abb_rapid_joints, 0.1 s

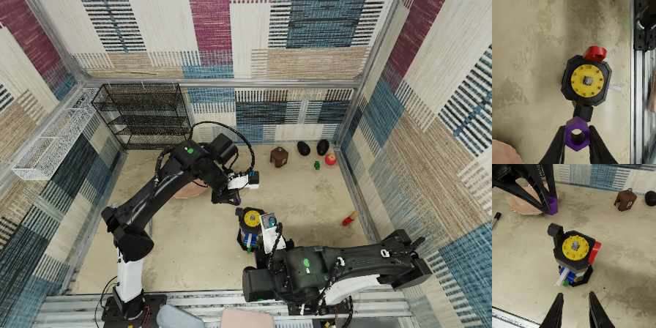R joints 98 60 66 -83 56 76, 121 -125 260, 80 22 -56, 26 -97 -2, 25. L joints -48 116 134 -90 18 40, 252 -42 259, -4 -44 -90, -100 2 3, 21. Camera -132 -73 893, 64 -1 -77, -3 -100 -1
T_ROB_R: MoveAbsJ [97.7,60.4,66.2,-83.4,55.8,76.4], vmax, fine, tool0;
T_ROB_R: g_MoveTo 25.3;
T_ROB_L: MoveAbsJ [-47.7,115.7,133.9,-89.5,18.3,40.5], vmax, fine, tool0;
T_ROB_L: g_MoveTo 21.4;

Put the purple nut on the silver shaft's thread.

T_ROB_R: g_MoveTo 25.7;
T_ROB_L: MoveAbsJ [-51.4,117.7,133.6,-85.3,22.9,49.1], vmax, fine, tool0;
T_ROB_L: g_MoveTo 10.0;
